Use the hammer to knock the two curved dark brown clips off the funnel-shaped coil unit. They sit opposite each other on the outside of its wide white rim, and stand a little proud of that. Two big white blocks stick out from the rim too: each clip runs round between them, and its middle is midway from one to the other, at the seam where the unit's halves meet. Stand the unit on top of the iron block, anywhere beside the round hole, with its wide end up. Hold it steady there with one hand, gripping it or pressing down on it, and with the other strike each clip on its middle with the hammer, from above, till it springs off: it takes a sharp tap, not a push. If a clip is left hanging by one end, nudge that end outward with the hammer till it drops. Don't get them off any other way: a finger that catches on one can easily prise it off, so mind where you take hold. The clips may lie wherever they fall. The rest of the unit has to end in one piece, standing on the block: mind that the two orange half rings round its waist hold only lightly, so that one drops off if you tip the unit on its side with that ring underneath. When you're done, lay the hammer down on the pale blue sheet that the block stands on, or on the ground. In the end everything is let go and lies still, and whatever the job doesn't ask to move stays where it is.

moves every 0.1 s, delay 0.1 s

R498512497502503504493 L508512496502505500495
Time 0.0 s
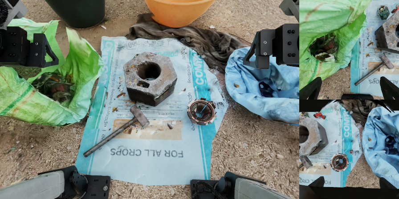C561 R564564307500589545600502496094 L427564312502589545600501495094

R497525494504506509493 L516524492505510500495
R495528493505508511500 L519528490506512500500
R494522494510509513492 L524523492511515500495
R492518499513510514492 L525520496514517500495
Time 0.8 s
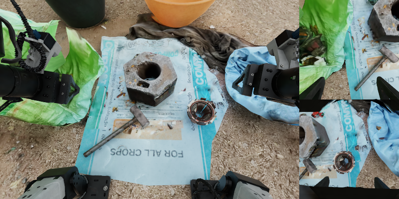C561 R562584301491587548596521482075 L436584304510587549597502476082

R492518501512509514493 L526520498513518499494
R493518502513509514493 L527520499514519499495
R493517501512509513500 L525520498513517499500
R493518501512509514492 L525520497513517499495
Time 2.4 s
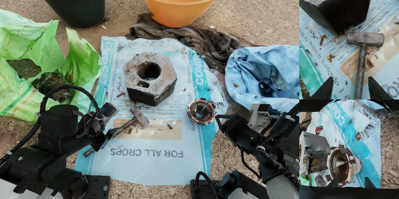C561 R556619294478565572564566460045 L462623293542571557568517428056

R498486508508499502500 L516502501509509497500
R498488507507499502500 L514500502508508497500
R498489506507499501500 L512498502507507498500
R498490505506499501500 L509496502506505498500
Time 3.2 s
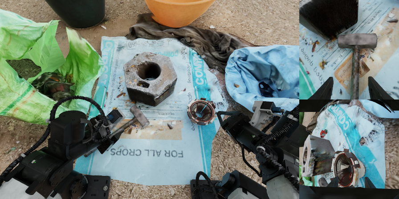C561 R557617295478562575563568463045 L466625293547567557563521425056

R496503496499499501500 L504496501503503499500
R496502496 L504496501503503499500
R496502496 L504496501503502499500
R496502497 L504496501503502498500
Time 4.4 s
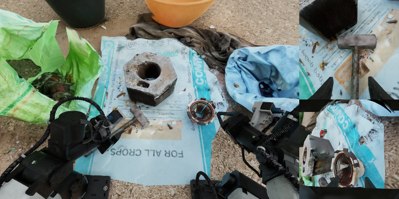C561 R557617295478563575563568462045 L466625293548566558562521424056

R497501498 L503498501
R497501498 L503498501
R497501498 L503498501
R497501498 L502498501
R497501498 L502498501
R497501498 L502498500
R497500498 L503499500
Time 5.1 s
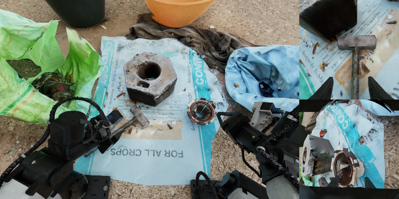C561 R557618295477563574563568462045 L466625293548566558561522424056

R498500498 L503499500
R498500499 L503499500
R498500500 L502499500
hold
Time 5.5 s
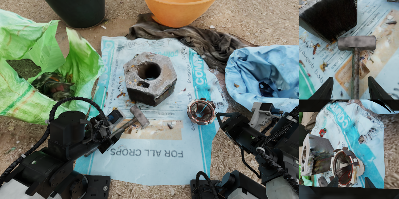C561 R556618294477563574563568462045 L466624293548565558561522424056

hold
L502499500
L502499500
hold
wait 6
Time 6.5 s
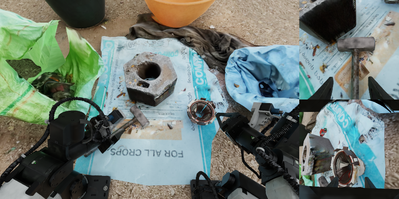C561 R556618294477563574563568462045 L467624293549565558560522424056

hold
R497506503495497503500 L500508499494500502500
R493512506489495506500 L499515499489500504500
R491516509485493508500 L499519499485499506500
R492512513485492507500 L501513502485499506500
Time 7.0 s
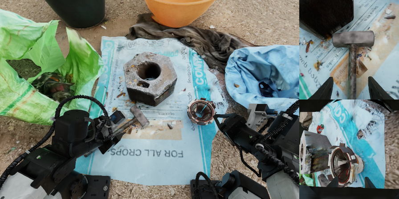C561 R553624293468569565559568456045 L466632290546575548559515421056

R497504517489494505500 L502503508489499504500
R499503517491495503500 L503497513492498503500
R500502516493496502500 L503497512494499503500
R502500512496497501500 L503494509497499501500
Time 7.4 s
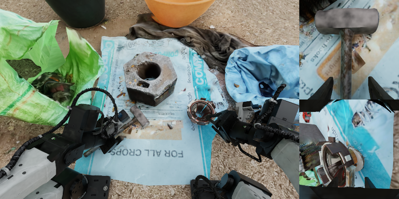C561 R550627295458575552557566451045 L466637290541584536559506419056

R502500511497498501500 L502493510498499501500
R501500510497498501500 L502494509498499501500
R500501511495497501500 L502497508496499502500
R499502511495496502500 L502498507496499502500
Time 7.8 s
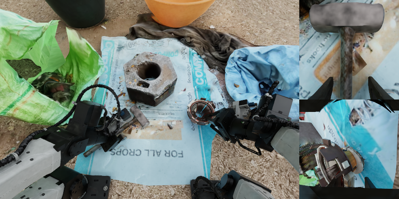C561 R549629297455576546556565448045 L466639290539587530559502419056

R499502511495496502500 L502498507496499502500
R499501507496497502500 L502495508497499501500
R499499506498498501500 L501495506
R500497504 L500495504
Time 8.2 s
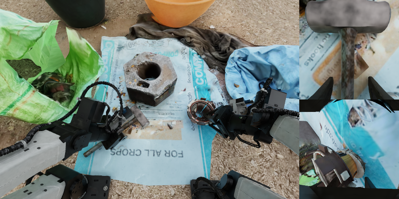C561 R549631298452577542556563446045 L466639291538588527558500419056

R500497504 L500495503
R500497504 L500495503
R500497504 L500495503
R500497504 L500495503
R500497504 L500496502
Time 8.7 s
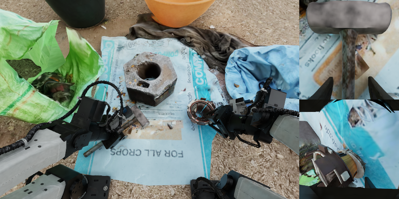C561 R549630299452577542556563446045 L467639292538588528559500419056

R499498503 L499498499
L498500496
R498500499 L498501495
L498501496
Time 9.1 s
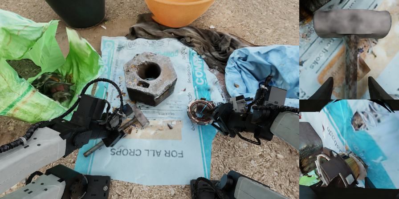C561 R549630300452577542556564447045 L467638293538588528559501419056

L498501496
L498501497
L498501496
L499501496
L499501496
L499501496
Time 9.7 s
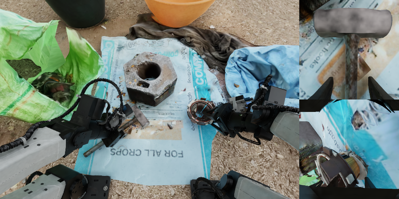C561 R549630300452577541556563447045 L467638293538588528559500419056

R500500499500500500460 L499501496498500501460
R500500500500500500460 L499501496498500501460
R500500500500500500477 L499501496498500501462
R500502498499500500481 L498501497498500501483
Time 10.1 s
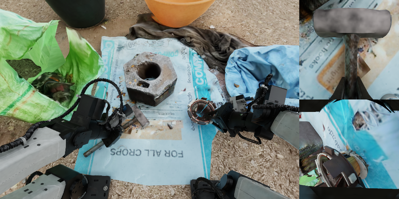C561 R549629300452577541557563448020 L467638293538588528558500419017

R499502498499500500481 L498501497498499501484
R500502498499500500481 L499501497498499501484
R500502498 L498501497498499501484
R500502498 L498501497
R499502498 L498500497
R498491496507500497490 L499501497
R497481493514500494490 L498501497
R496472491520501491490 L498501497
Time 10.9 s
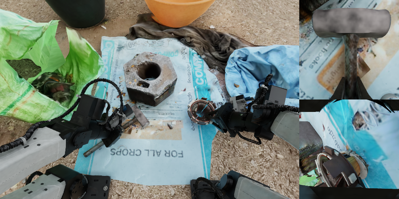C561 R549629299453578542557563448020 L467638293539588528558501419017

R496464494525500490490 L498501497
R497461499527501490490 L498501497
R497461499527501490490 L498501497
R496459498527502491490 L498501497
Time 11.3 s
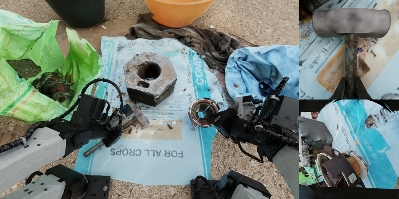C561 R548620295461572558564566461020 L467638293539588528558501419017

R497456499528502492490 L498501497
R497451503525502494490 L494494494500499502490
R497448506521501496490 L490487492503499503490
R497449508518500498490 L488483491504499504490
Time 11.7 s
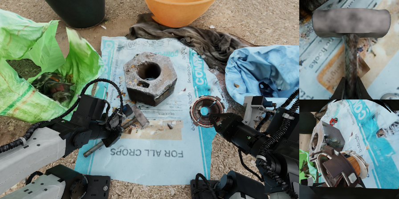C561 R546609292468560573570567476020 L466638291537589527559501419017

R491442518511496500490 L488477492506500504490
R484435526507491502490 L492470498509501503490
R477441534502487504490 L495464504510503503490
R476455537497488505490 L498458509510504504490
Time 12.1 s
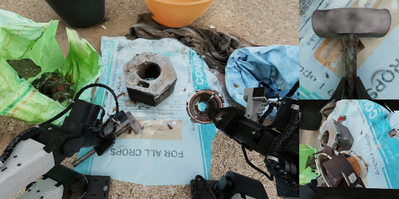C561 R541600294460561569570568480020 L460636284529593524560502420017

R474470536494489505490 L502452516508506504490
R472476536493489505490 L506448521508507504490
R470476538495490504490 L509448523507509503490
R468476539496490504490 L511452523506509503490
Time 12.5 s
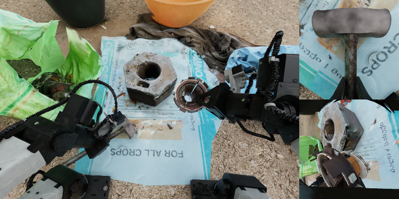C561 R532597302447571547570568477020 L456628281519597517557503418017

R473477534500493503490 L511460521506508502490
R472480532500494503490 L510464518504508502490
R470482531500494503490 L509466516503508503490
R468483532500493503490 L509466516503508503490
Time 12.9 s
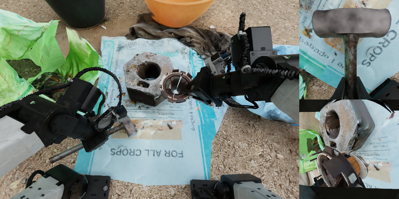C561 R521597310442576530572565477020 L456620282511599509551502414017

R476482527503496503490 L510471516505507500490
R481482523505497503490 L509474515506506499490
R483482521506498503490 L508476513505505500490
R481483522507497504490 L508477512504505500490
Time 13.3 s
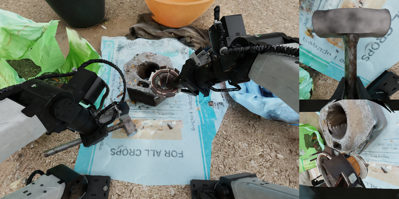C561 R515597314440577522574564478020 L456616283507600505548501412017

R482484521507497504490 L508477513505505499490
R485483520508498504490 L508479513506505498490
R486480520508499504490 L508480512506505499490
R487479520509499504490 L508481511506505499490
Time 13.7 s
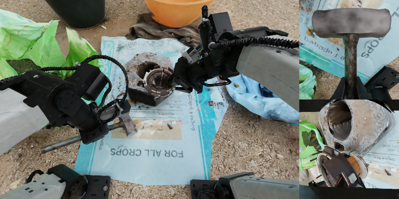C561 R511598316440578518575563479020 L456614284505600502546500411017

R487480520508499504490 L508481510505504498490
R488482519508499504490 L507481510506504498490
R489483518508499504490 L507482511506504498490
R491482515508500504490 L507483511506503498490
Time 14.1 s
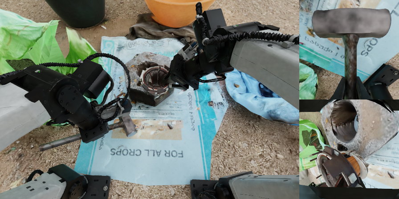C561 R508598318440578517576563481020 L457612284503600501544499410017

R493481515508500505490 L507485511506503497490
R494480514509500505490 L507486510507503497490
R494480514509501505490 L507486510507503496490
R494480514508501505490 L507486510507503496490
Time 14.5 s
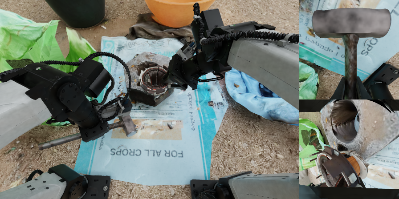C561 R507599318440578516576563482020 L457612284502600500543499410017

R494480514508501505490 L507486510507503496490
R494480514508501505490 L507486510507502496490
R494480514508501505490 L507486510507502496490
R494480514509500505490 L506487509506502497490
R495480514509500505490 L506488508506502497490
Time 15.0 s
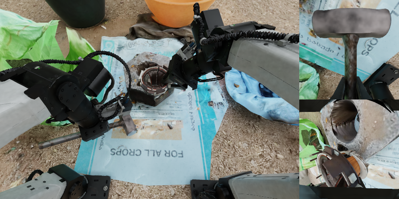C561 R507599319440578516576563481020 L457611285502600501543500410017

R494480514508501505490 L506489508506502497490
R494480514508501505490 L505489507506502497490
R494480514508501505490 L505489507506502497490
R494480514509500505490 L505489507506502497490
R494480514509500505490 L505489507506501497490
R494480514508501505490 L505489507506501497490
R494480514508501505490 L505490507505501497490
R494480514508501505490 L505491506505501497490
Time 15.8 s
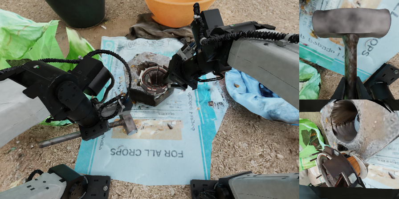C561 R507599319440578516576563481020 L457610285503600502542500409017

R495480514508500505490 L504491506505501497490
R494480514508500505490 L504491506505501497490
R494481514508501505490 L504491506505501497490
R495481513508501505490 L504491506505501497490
R495481513508501505490 L504492506505501497490
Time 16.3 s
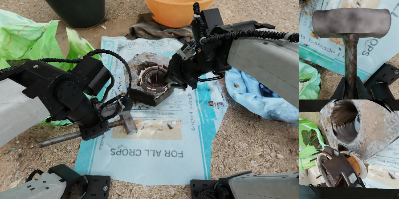C561 R507598319440578516576563482020 L457610285503600502542501409017

R495481513508500505490 L504492505504501498490
R495481512508500505490 L504493504504500498490
R495481513508501505490 L503493504504500498490
R495481513508501505490 L503494504504500498490
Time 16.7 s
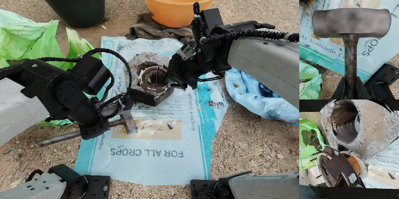C561 R507598319440578516576563482020 L458610286503600502541501409017

R495481513508501505490 L503494504504500498490
R495481513508501505490 L503494504504500498490
R495481513508500505490 L503494504504500498490
R495481513508500505490 L503494504504500498490
R495481513508501505490 L503494504504500498490
R495481513508501505490 L502494504503500498490
R495481513508501505490 L501496503
R495481513508501505490 L501498502
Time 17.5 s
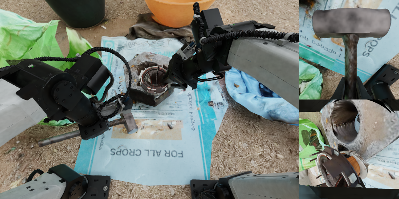C561 R507598319440578516576563481020 L458609286504600504541502409017

R495481513508501505490
R500500500500500500490 L500500500
hold
hold
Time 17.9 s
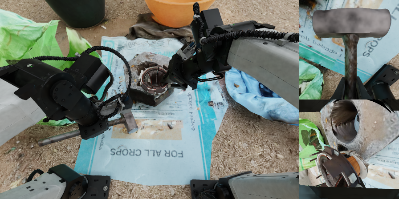C561 R508599318440579515576562480020 L458608286504600505541503409017

R498495504503500501490
R497492506505500502490
R497492506505500503490
R497492506505500503490
R494489510507499503490
R489485515510498504490
R487483518511497504490
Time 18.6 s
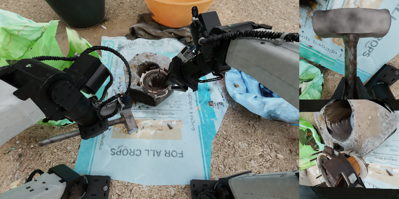C561 R508600317441580512577560479020 L458608286504600505541503409017

R488483519511498504490
R491483519511499504490
R494482518511500504490
R494482517510500504490
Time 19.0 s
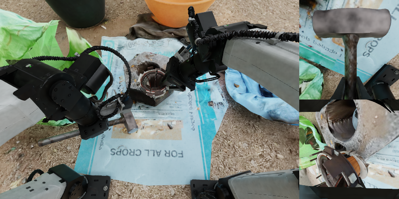C561 R506601318441580512577560481020 L458608286504600505541503409017

R494483516510500504490
R495483516510500504490
R495482516510500504490
R495483516510500504490
R495483516510500504490
R495483516510500504490
R495483516510500504490
R495483516509500504490
R495483514509500503490
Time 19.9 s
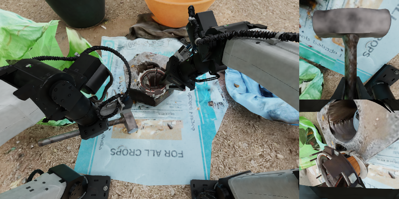C561 R506600318441579513577561482020 L458608286504600505541503409017

R496486511507500503490
R497489508505500503490
R497491507505500502490
R497491506505500502490
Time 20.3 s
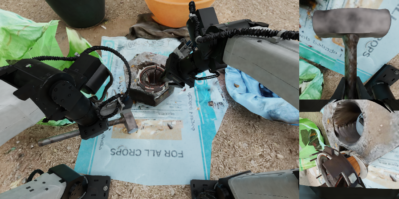C561 R506599320440578516577562484020 L458608286504600505541503409017

R497491506504500502490
R497491506504500502490
R497491506504500502490
R497491506504500502490
R497491506504500502490
R497491506504500502490
R498493504503500502490
R498495503
R499496501
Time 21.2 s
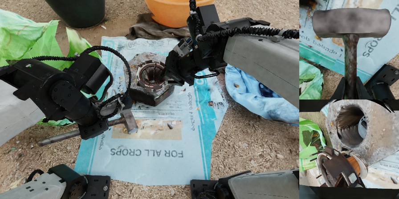C561 R505597322439578518576563485020 L458608286504600505541503409017

R499496501
R498496501
R499496501
R499496500
R499497500
R499497500
R499497500
R499497500
R499497500
R499501501499500501490 L501486503502504499490
R498506501498500500490 L502471506505508497490
R498509501497500500490 L503461508506510496490
R499511502496500500490 L505449510508511495490
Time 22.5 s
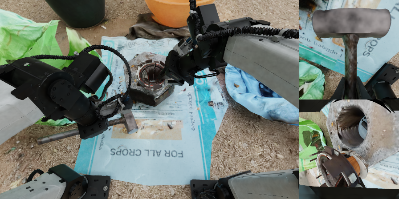C561 R505597322439577518576563485020 L459606287505600506537504407017

R499514502495500500490 L504446510508512495490
R499514501495500500490 L503451506506511495490
R499512501495500500490 L502453505505512496490
R499511501496500500490 L503453506505513496490
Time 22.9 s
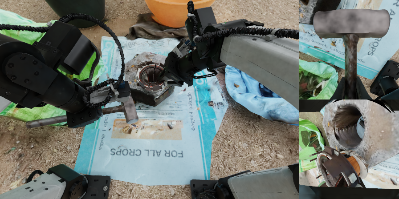C561 R505600322440578516577562484020 L460591291512598515527512404017

R499511501496500500490 L505456507505512496490
R499511501495500500490 L509460517504512495490
R499512500495500500490 L513464525503511495490
R499512500495500500490 L514469528503510495490
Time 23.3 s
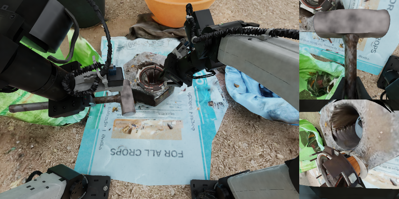C561 R505601323440579515577562483020 L460578294517597520517517403017

R500511499495500499490 L517477535503508495490
R500511499496500499490 L519484539503506495490
R501511498496500499490 L519489539501504496490
R501511498496500499490 L521494544501502496490
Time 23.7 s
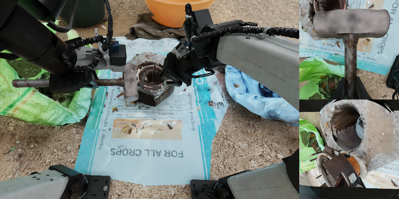C561 R504602323439578514576562483020 L464572304519596520510519402017

R501511498496500499490 L521495546502501496490
R501511498496500499490 L521495545503500495490
R501511498496500499490 L521495548504500495490
R501511498496500499490 L521494549504500494490
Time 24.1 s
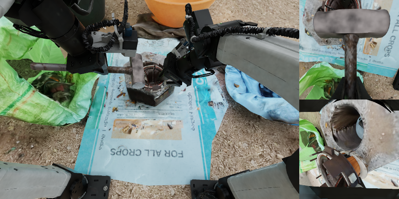C561 R504602323439578514576562483020 L468574316518597517508516402017

R501510497496500499490 L521494549505500494490
R502510497496500498490 L517494537504500494490
R502510497496500498490 L515494530504500494490
R502510497497500498490 L514493526504500495490
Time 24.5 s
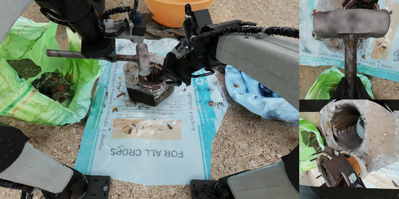C561 R504602324439578514576563482020 L472575327518597518508516402017

R503510496497500498490 L514492526504500494490
R503510496497501498490 L513493524503500495490
R503510496497501498490 L512495520502500495490
R503510496497500498490 L511495517502500495490
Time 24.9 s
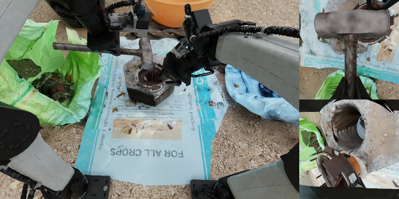C561 R504602324438578514576563482020 L474575333519596520508519402017

R503510496497500498490 L509495514501500496490
R503510496497501498490 L509494513501500496490
R503510496497501498490 L509494513501500495490
R503510496497500498490 L509494511501499495490
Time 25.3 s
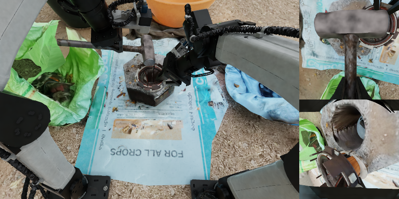C561 R504602324438578514576563482020 L475575336519596520507519402017

R503510496497500498490 L507495508501499496490
R503510496497501498490 L506494506501499496490
R503510496497500498490 L506494505501500496490
R503510496497500498490 L506494505501500496490
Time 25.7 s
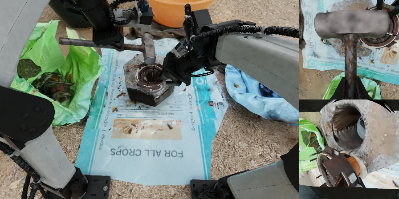C561 R504602324438578514576563482020 L475575337519596520507519402017

R503510496497501498490 L506494506501500495490
R503510496497501498490 L507495506501499495490
R503510496497500498490 L506495506501499495490
R503510496497501498490 L507495506501499496490
R503510496497500498490 L507495506501500496490
R503510496497501498490 L507495506501500496490
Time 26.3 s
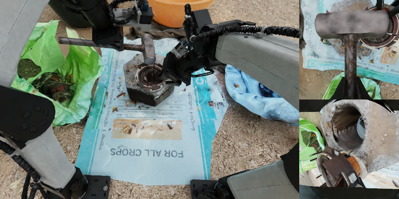C561 R504602324438578514576563482020 L475575337519596519507518402017

R503510496497501498490 L506495505502499496490
R503510496497500498490 L506494505502499495490
R503510496497500498490 L506495505502499496490
R503510496497501498490 L507492508503499495490
R503510496497501498490 L508489511504499495490
R503510496497500498490 L508504513500499496490
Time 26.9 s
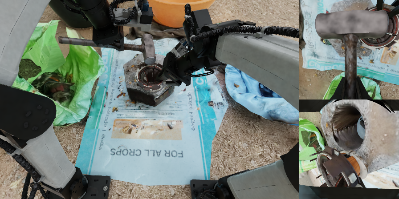C561 R504602324438578514576563482020 L475575338519596519507518402017

R503510496497500498490 L509520514495499498490
R503510496497501498490 L508531513492499499490
R503510496497501498490 L508541513489499500490
R503510496497500498490 L508545511487499501490
